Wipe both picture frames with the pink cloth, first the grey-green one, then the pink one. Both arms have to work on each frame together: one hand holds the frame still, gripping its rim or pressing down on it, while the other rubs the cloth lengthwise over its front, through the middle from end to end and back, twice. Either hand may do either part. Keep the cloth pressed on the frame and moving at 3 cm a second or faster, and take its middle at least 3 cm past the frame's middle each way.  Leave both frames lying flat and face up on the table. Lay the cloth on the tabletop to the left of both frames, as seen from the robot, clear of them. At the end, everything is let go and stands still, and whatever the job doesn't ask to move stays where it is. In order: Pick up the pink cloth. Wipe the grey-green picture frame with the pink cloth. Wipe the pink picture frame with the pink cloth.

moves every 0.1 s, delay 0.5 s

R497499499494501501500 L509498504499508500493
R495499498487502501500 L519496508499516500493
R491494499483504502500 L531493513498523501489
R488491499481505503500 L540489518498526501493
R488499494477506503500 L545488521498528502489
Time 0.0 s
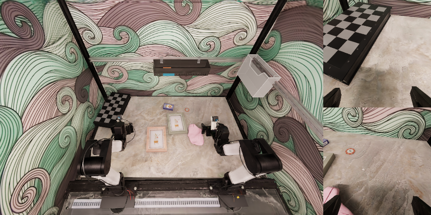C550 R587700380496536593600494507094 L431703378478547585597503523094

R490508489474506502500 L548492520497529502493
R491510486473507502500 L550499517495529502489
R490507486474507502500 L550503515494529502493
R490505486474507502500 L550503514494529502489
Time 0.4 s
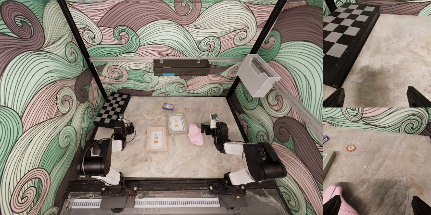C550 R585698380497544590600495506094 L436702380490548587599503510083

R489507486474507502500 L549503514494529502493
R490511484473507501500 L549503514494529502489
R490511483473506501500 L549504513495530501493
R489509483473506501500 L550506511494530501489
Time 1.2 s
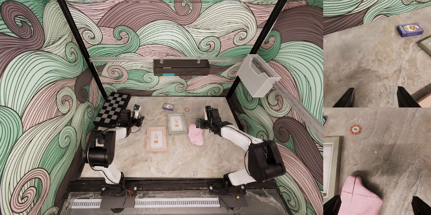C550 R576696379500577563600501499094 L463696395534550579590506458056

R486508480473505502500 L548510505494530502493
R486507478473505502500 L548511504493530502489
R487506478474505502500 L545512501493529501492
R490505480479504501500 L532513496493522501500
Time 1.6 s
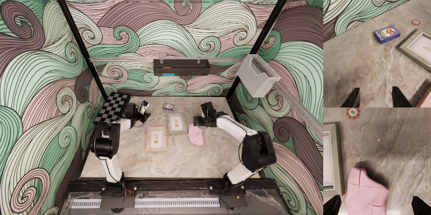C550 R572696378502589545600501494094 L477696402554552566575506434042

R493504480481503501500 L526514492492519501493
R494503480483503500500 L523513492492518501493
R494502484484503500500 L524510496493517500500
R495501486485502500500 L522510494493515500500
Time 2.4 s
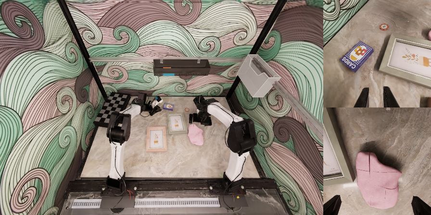C550 R566699376500600510599501486094 L500698412575556535539506408020

R499499491495501499500 L512509491493512499500
R499500492496501499500 L512510490492512499500
R499499492496500499500 L512510490492512499500
R499500493496500499500 L509510487492509500500
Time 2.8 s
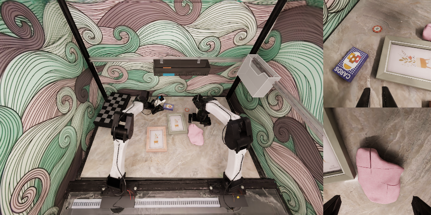C550 R565699375500600503599500485094 L504699413578557527529505405015

R499500493496500499500 L506509485492507500500
R499499493496500499500 L504508484492505499500
R499500493496500499500 L503506488494504498500
R499499493496500499500 L503506490494503498500
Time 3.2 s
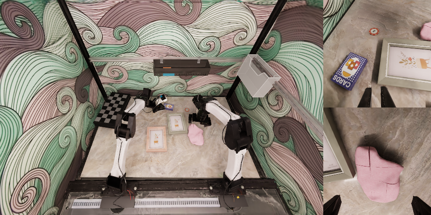C550 R565699374500600502599500485094 L507699415579557520521506402014

R499499493496500500500 L503507490494503499500
R499499493496500500500 L503507490494503499500
R499500493496500499500 L503507491494503499500
R499500493496500499500 L503506492495502498500
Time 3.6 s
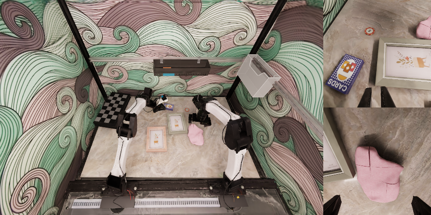C550 R565699374500600502599500485094 L508699414580559516516504401014

R499499493496500499500 L503506492495502498500
R499499493496500499500 L503506492495502498500
R499500493496500499500 L503506491495502498500
R499499493496500499500 L503506491495502498500
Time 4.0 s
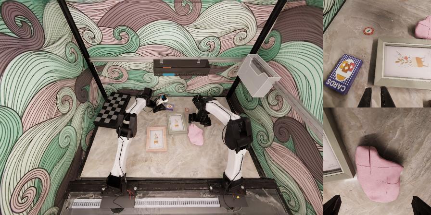C550 R565699374500600502599500485094 L508700413580559515516504401014

R499499493496500499500 L503506491494502498500
R499500493496500499500 L503506491494502498500
R499500493496500499500 L503506491494502498500
R499499493496500499500 L503506491494502498500
R498514493496499499482 L503506491494502498500
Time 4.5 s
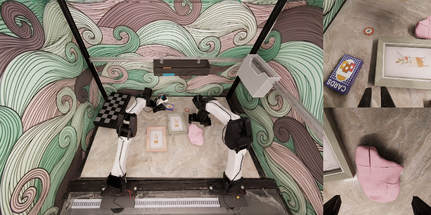C550 R565699374500600502599500485094 L508700414580559515516504401014

R498529492496497499482 L503506491494502498500
R497542492496496499473 L502506492495502499500
R497544492496495499482 L502506494496501500500
R496535497498495500491 L501504496
R495527500500495501500 L501501498
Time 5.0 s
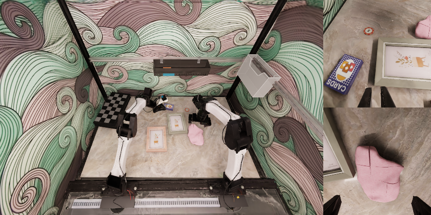C550 R565699374500600502599500485089 L509700414580558515516504401014

R496522500500496501500
R497518498499497500500
R497518496498498499500
R498517495497498499500
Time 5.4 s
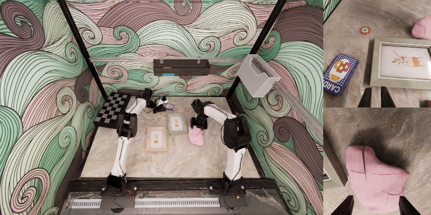C550 R565710372501600499599499486059 L509701412581558512514500401014

R498515494497498499500
R499514492496498499500
R499514491496498499500
R499515490495498499500
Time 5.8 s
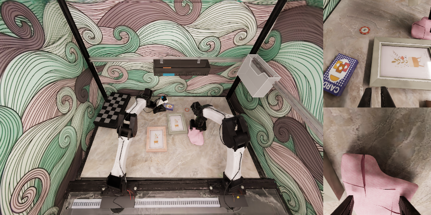C550 R565716373500600501599500488059 L509701412581558512514500401014

R500517488495498499500
R500518487495498499500
R501517487495498499500
R501515487494498498500
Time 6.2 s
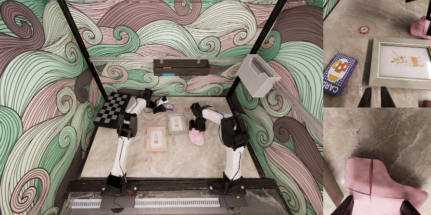C550 R564718374500600502599501488059 L509701411580558511514499401014

R501514487494498498500
R501513487494498498500
R501513486493498498500
R501512486493498498500
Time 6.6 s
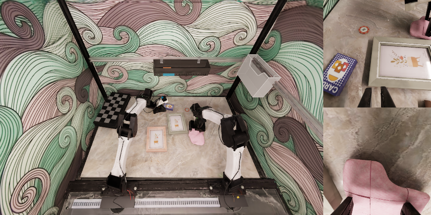C550 R564719374499600503599501488059 L509701411580558511514499401014

R501512486493498498500
R501512487494498498500
R500512487494498499500
R500512487494498499500
R501512486493498498500
R501512486493498498500
R501512487493498498500
R504519483491499497500
R506527479489500497500
R507531476488500496460
R508535471486500496460
